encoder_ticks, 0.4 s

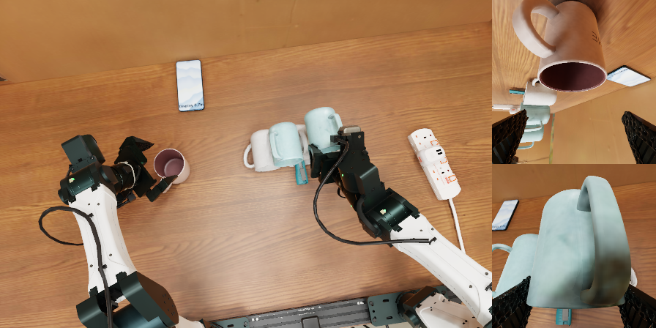R joints 27 89 52 -4 14 21, 401 -97 160, 76 11 -64, 3 -99 -13, 76. L joints 21 116 92 -56 40 -101, 428 301 146, 35 -55 -76, 87 50 4, 97. Camera 225 124 957, 20 -3 -98, -15 -99 0
2353,3061,2639,2006,2206,2293,76,2290,3369,3096,1406,2500,897,97

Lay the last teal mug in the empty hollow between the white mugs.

2348,3081,2621,2023,2204,2307,35,2289,3384,3083,1417,2492,880,97
